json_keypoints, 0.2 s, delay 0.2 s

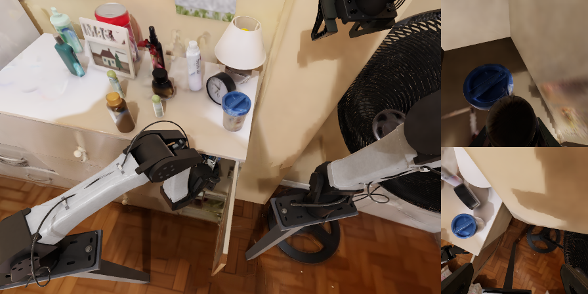R 275 -350 659, 44 1 -90, 2 -100 0, 92. L 273 -104 127, 66 -56 -51, -65 -76 -1, 42. Camera -122 -2 899, 53 -17 -83, -20 -98 7
{"right": {"points": [221.9, -351.3, 766.3, 273.7, -294.0, 658.7, 276.3, -406.1, 658.7]}, "left": {"points": [194.5, -36.7, 188.1, 252.8, -127.5, 127.0, 293.6, -80.2, 127.7]}}

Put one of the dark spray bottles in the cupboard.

{"right": {"points": [221.9, -351.2, 766.4, 273.7, -294.0, 658.8, 276.4, -406.1, 658.9]}, "left": {"points": [193.5, -35.7, 186.3, 242.4, -136.7, 124.1, 301.9, -68.0, 125.8]}}
